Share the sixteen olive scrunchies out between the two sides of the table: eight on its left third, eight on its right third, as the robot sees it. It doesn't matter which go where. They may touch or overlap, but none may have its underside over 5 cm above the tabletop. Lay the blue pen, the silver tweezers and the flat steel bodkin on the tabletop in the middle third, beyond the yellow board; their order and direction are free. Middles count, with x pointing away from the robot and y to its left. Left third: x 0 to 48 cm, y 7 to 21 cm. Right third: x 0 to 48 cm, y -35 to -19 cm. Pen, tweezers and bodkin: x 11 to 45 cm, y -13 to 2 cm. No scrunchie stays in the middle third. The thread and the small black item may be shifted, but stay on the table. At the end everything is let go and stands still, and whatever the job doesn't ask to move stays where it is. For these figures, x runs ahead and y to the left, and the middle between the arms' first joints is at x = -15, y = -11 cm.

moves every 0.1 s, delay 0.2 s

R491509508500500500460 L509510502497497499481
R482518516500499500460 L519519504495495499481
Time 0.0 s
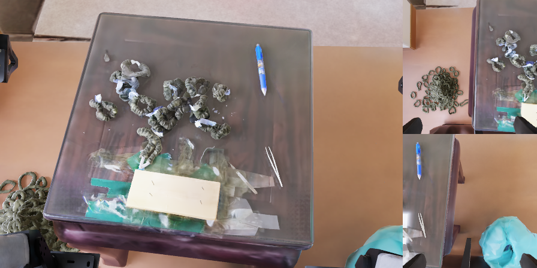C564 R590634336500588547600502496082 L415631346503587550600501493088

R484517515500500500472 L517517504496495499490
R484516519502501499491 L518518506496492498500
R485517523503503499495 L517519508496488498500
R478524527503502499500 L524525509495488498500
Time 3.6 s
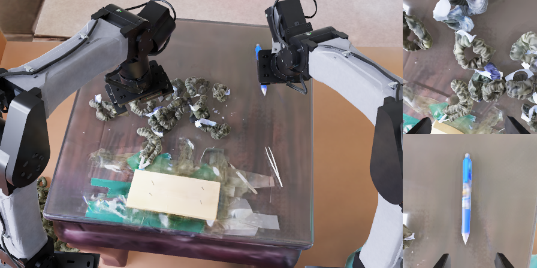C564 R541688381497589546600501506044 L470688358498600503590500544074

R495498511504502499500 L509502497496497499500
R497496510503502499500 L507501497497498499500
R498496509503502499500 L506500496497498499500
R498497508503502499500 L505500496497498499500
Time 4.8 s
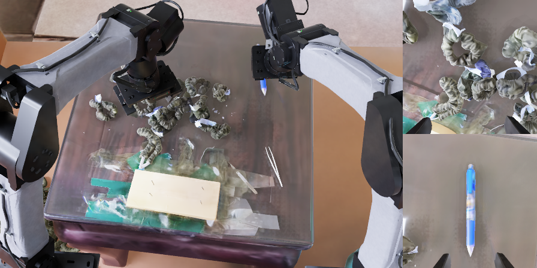C564 R539688384498587549600499504044 L474689358500600500589500546074

L498500499
hold
hold
hold
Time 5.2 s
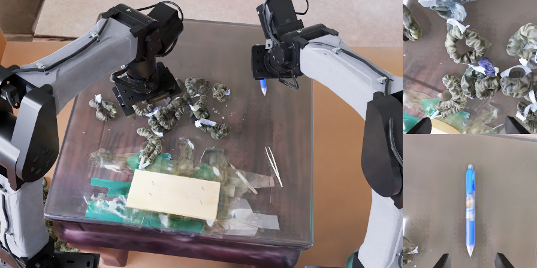C564 R539688384498587549600500504044 L473689357499600499589501546074

R499507511 L493504513500502500500
R497513523 L487508525500504500500
R496523529 L483515534500507500500
R499530526 L476520538500508500500
R500522516 L482516528501507500500
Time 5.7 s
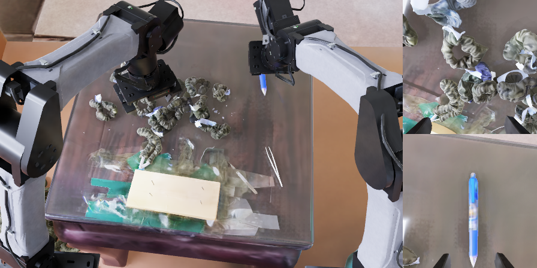C564 R537691390498587549600500504044 L472691362499600499589501545074

R502520510 L490520519502507500500
R503519505503499502500 L497526513503506499500
R504519505503499502500 L499528512504505499500
R505525501 L499530508502504499500
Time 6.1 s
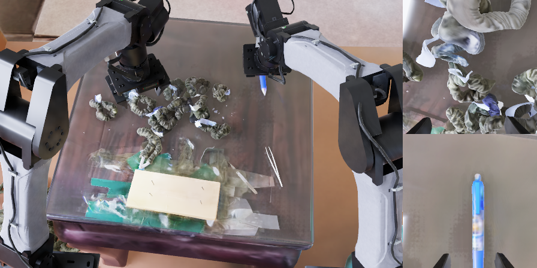C564 R536699394499587548600499504044 L468697368499600497591502542074

R505523502 L499526507502503499500
R506522502 L499522507503503499500
R506523501 L499520506503503499500
R507523501 L498521506502502499500
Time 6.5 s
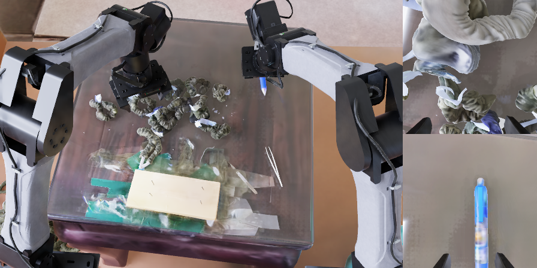C564 R535702395498587550600500504044 L468703368499600497591502541074

R507524501 L498521506502502499500
R507523501 L498521505502502500500
R508519500 L497516504
R508515499 L497512504
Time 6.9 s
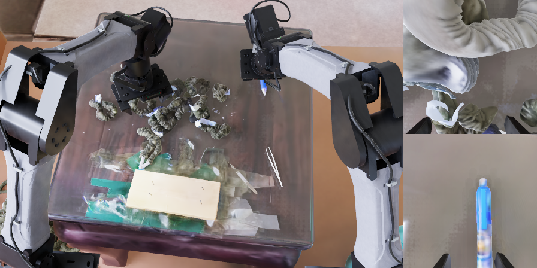C564 R535707396498587550600500504044 L468708368499600498591502540074

R508511499499499500495 L498509504502502499495
R508510498499499500495 L498508503502502500495
R508511498498499500491 L497508503501502500491
R507510497498499500491 L497508502501502500491
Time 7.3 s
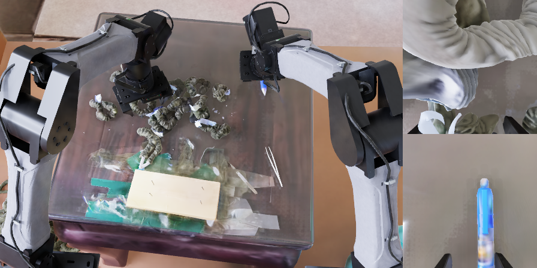C564 R536707396498586550600500504038 L468709369500600499592501540068

R506510496498499500491 L496507501501502500491
R504510495498499500491 L495507500500501501491
R504509494497499499491 L495507500500501501491
R505509492496500499491 L496507500499500501491
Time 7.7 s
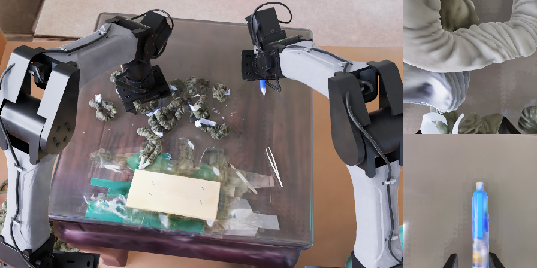C564 R536707397497585552600501504026 L469709369501600499592499539056

R506509492495500498491 L496507500499500501491
R507509492495500498491 L496507500499500501491
R507509492495501498492 L496507500499500501491
R507508493496501498493 L496507499499500501491
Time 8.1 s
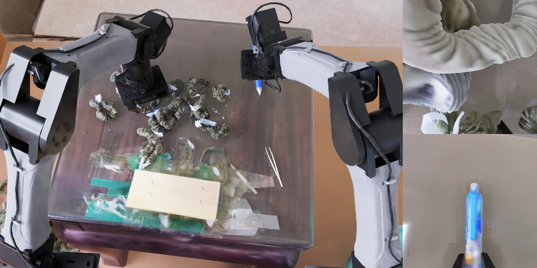C564 R535707398496585552600502505015 L469709370501600500592499539045

R507508493496501498495 L496507499499500501495
R507508493496501498495 L496507499499500501495
R506508493496501498506 L496507499499500501495
R507508493496501498500 L496507499499500501506
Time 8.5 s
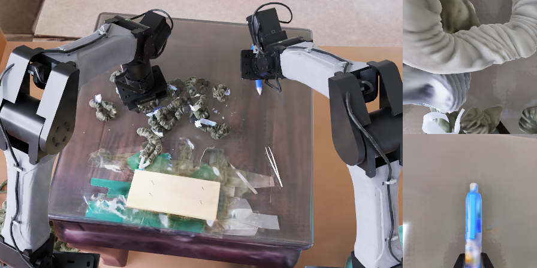C564 R535707398496585552600502505015 L469709370501600500592499538044

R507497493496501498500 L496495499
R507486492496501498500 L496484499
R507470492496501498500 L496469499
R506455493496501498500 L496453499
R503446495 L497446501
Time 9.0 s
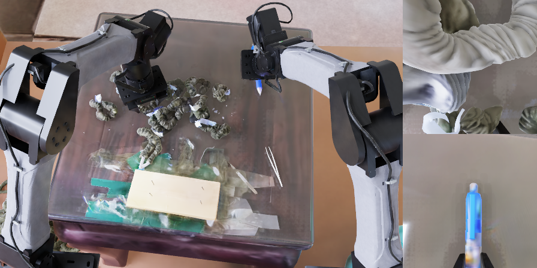C564 R536707397496586551600501505015 L468708369500600499592500538044

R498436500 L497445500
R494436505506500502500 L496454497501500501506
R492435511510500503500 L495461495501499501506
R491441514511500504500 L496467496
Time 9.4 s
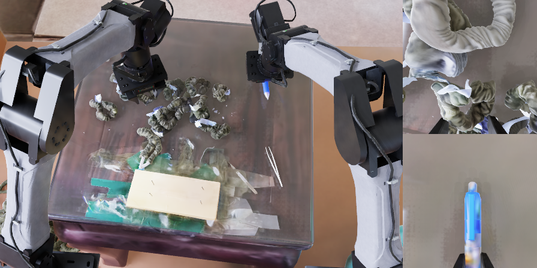C564 R539704392501592539600497504015 L469699370500600497592501538039

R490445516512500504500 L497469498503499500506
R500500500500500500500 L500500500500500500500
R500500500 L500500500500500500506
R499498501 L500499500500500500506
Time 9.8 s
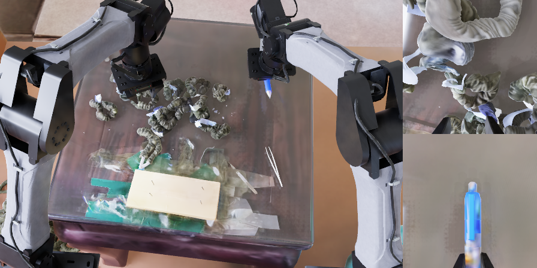C564 R540703391501593538600497504015 L468698369499600495592503538035

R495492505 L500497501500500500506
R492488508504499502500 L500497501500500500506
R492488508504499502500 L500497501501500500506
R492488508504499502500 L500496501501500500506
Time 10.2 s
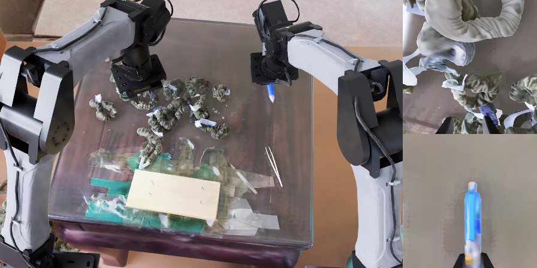C564 R542706389503594535600496504015 L468699369498600495592504538028

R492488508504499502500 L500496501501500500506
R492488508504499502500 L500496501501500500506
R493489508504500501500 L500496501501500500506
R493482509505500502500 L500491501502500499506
